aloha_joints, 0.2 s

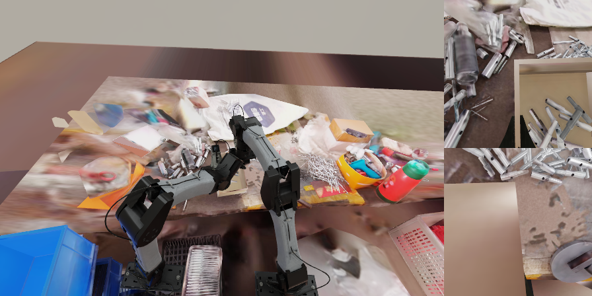R joints 22 130 127 -83 2 8, 420 -65 118, 7 -1 -100, 24 -97 3, 4. L joints -39 100 65 -20 -39 -40, 393 47 116, 74 20 -64, 24 -97 -2, 3. Camera -116 -3 831, 66 3 -75, 6 -100 2
[-0.685, 1.745, 1.142, -0.349, -0.673, -0.694, 0.03, 0.385, 2.275, 2.215, -1.456, 0.035, 0.143, 0.05]

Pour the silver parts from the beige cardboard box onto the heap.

[-0.748, 1.618, 1.029, -0.127, -0.853, -0.569, 0.00, 0.388, 2.185, 2.243, -1.478, 0.029, 0.175, 0.02]
